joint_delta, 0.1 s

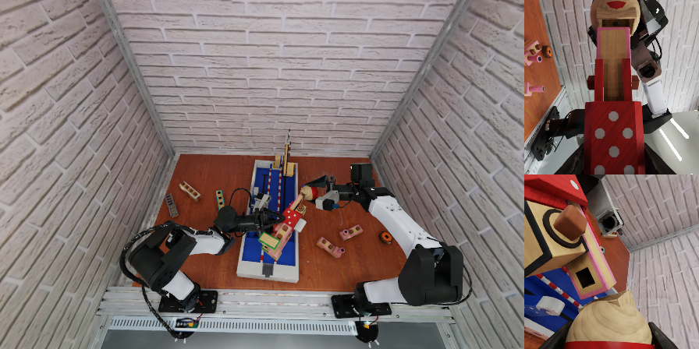R joints 2 82 62 -26 -64 -104, 319 -120 252, 20 93 -31, 54 16 83, 59. L joints -37 89 27 73 51 -96, 211 -18 232, 3 -99 12, -4 12 99, 46. Camera -118 50 890, 63 1 -78, 2 -100 1

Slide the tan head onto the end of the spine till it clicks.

R500500500500500500459 L499494504496493505454
